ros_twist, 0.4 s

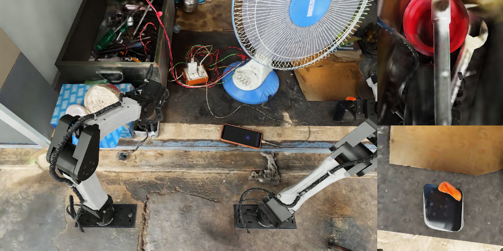R 367 -659 145, 61 1 -80, 12 -99 8, 93. L 371 147 61, 39 11 -91, 25 -97 -1, 12. Camera -109 -33 855, 49 2 -87, 1 -100 -2

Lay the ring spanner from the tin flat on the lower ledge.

right_twist: {linear: {x: 0.000, y: 0.000, z: 0.000}, angular: {x: 0.00, y: 0.00, z: 0.00}}
right_gripper: {position: 0.094}
left_twist: {linear: {x: -0.040, y: -0.011, z: 0.161}, angular: {x: 0.12, y: 0.05, z: -0.13}}
left_gripper: {position: 0.000}
